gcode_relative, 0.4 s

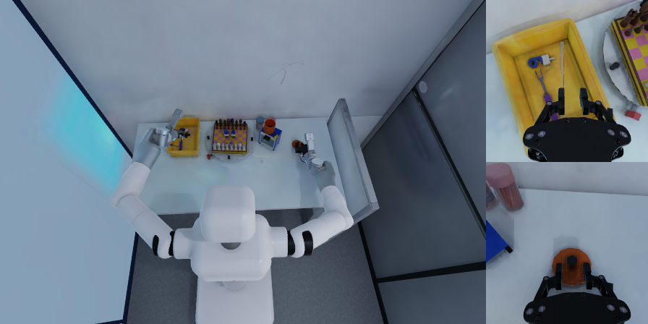R 643 -384 38, 85 16 -50, 18 -98 1, 30. L 650 283 152, 64 -21 -74, -31 -95 0, 21. Camera -175 -29 1339, 47 -1 -88, 0 -100 1

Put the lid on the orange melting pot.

T1 G91 G1 X20.1 Y4.4 Z-14.9 A0.1 B-0.2 C-0.2 S23.5
T2 G91 G1 X0.0 Y0.0 Z0.0 A0.0 B0.0 C0.0 S22.4
